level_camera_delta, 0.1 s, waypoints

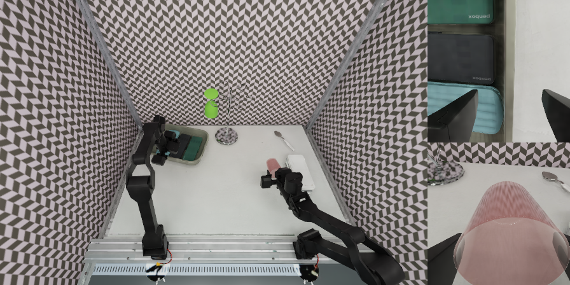R 302 760 447, -7 37 93, 100 -3 9, 68. L -252 762 561, 4 98 19, -26 20 -95, 50. Camera 877, 0 77 64, 100 1 0

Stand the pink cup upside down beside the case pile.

R490559502502501502494 L500500500500501501501
